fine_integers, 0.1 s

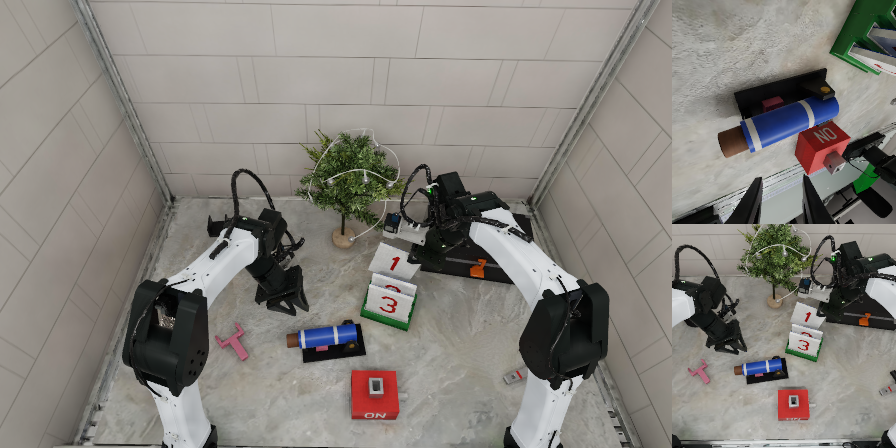R 394 -128 185, 19 37 -91, -94 33 -7, 9. L 292 128 135, -16 -46 -87, 8 -89 45, 30. Camera -129 54 922, 65 -1 -76, 0 -100 1
39448,-12797,18483,-16016,22312,2646,918,29177,12778,13517,26519,543,-2451,3014

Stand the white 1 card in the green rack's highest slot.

37596,-13168,17755,-16141,22774,3194,0,29185,12768,13516,26520,543,-2451,3108
